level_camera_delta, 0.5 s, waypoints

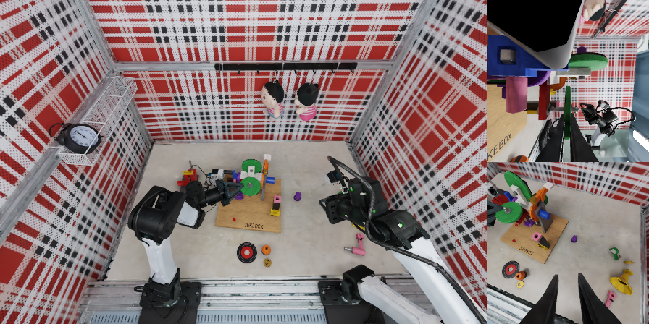R 272 628 355, -24 70 67, 94 0 34, 30. L -14 712 470, 93 -2 37, -2 -100 -2, 9. Camera 880, 0 77 64, 100 0 0

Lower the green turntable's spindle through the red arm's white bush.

R500500500500500500501 L499505499499499500491
